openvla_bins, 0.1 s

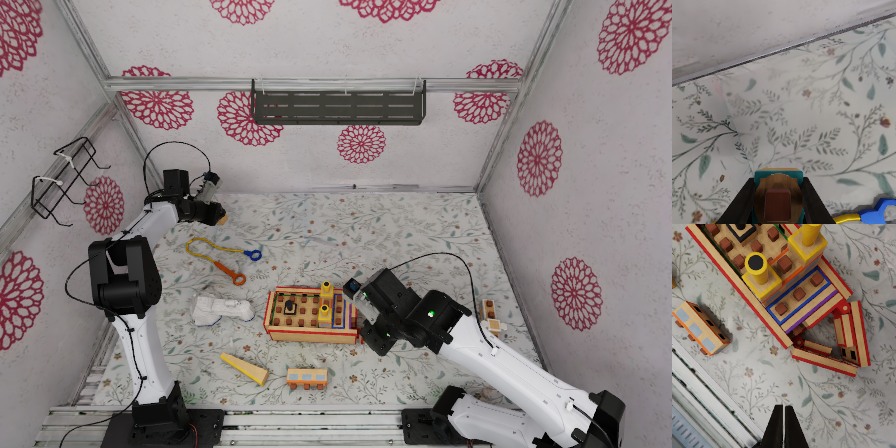R 75 228 738, -30 35 89, 68 -58 46, 3. L -366 -38 1051, 25 0 97, 93 28 -24, 30. Camera 890, -1 -63 -77

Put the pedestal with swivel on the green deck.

128 128 128 128 128 128 8 134 129 126 128 131 131 0
